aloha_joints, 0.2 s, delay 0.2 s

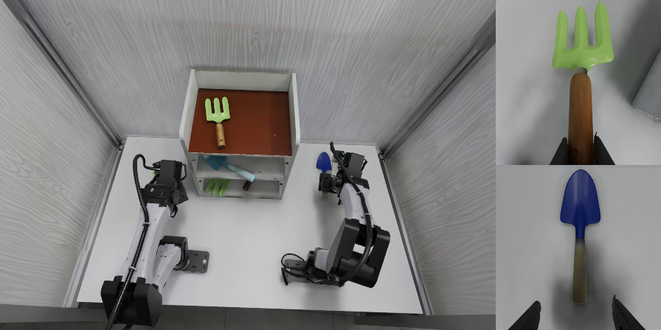R joints -14 77 44 -29 -6 -11, 310 -285 85, 48 0 -88, -1 -100 -1, 64. L joints 1 48 40 -60 -14 -26, 182 276 126, 36 26 -90, 51 -86 -4, 22. Camera -155 0 976, 50 3 -87, 9 -100 2
[0.013, 0.841, 0.704, -1.050, -0.249, -0.458, 0.24, -0.238, 1.346, 0.775, -0.510, -0.107, -0.195, 0.70]

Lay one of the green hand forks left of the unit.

[0.327, 0.916, 0.620, -0.759, -0.047, 0.102, 0.21, -0.238, 1.346, 0.775, -0.510, -0.107, -0.195, 0.70]
